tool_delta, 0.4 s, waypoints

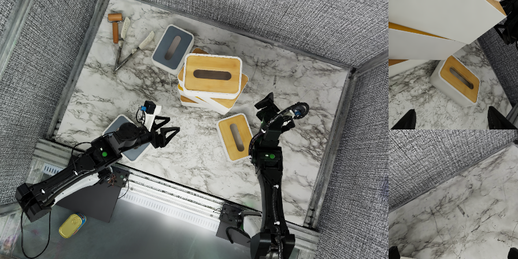R 299 971 190, 42 49 76, 70 35 -62, 93. L -76 961 117, 84 40 37, 54 -61 -57, 65. Camera 1199, 0 99 10, 100 0 0

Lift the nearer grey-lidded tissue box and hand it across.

R507498495502516518501 L480490490494479536499
